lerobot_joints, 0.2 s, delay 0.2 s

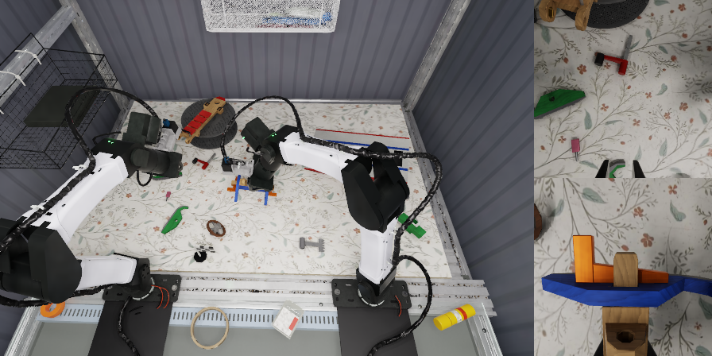R joints 44 108 83 -46 -12 -42, 280 17 88, 7 36 -93, 100 -5 6, 22. L joints -11 70 55 -44 5 -1, 300 232 151, 50 -18 -85, -22 -97 8, 17. Camera -189 -47 818, 56 3 -83, 3 -100 -1
{"right_j1.pos": 44.4, "right_j2.pos": 108.0, "right_j3.pos": 83.0, "right_j4.pos": -46.5, "right_j5.pos": -12.2, "right_j6.pos": -41.5, "right_grip.pos": 23, "left_j1.pos": -10.9, "left_j2.pos": 70.3, "left_j3.pos": 55.5, "left_j4.pos": -43.7, "left_j5.pos": 5.3, "left_j6.pos": -0.7, "left_grip.pos": 18}

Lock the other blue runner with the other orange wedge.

{"right_j1.pos": 45.8, "right_j2.pos": 111.8, "right_j3.pos": 81.8, "right_j4.pos": -50.7, "right_j5.pos": -10.6, "right_j6.pos": -47.1, "right_grip.pos": 0, "left_j1.pos": -11.6, "left_j2.pos": 68.4, "left_j3.pos": 53.5, "left_j4.pos": -49.2, "left_j5.pos": 2.3, "left_j6.pos": 2.2, "left_grip.pos": 19}
